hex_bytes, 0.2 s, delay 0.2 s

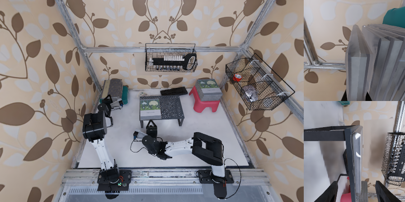R -14 741 405, -8 13 99, 2 -99 13, 59. L -343 732 647, -8 -1 100, 0 100 1, 14. Camera 887, -1 77 63, 100 1 0

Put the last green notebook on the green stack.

8027FD7FE7FA7FB7FD618800800800800800800FFF
